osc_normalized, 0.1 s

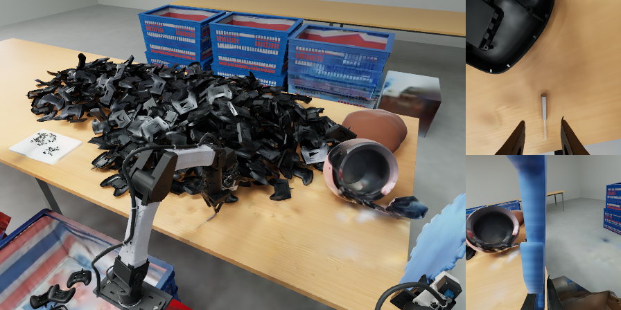R 277 -388 201, 98 -19 -1, -19 -97 -17, 8. L 375 248 50, -2 1 -100, -37 -93 0, 34. Camera -261 -153 855, 71 36 -60, 45 -89 0

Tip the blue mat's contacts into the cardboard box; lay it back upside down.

[-0.001, -0.001, 0.003, 0.000, 0.000, 0.000, 1.00, -0.003, -0.001, 0.000, 0.000, 0.000, 0.000, 0.25]
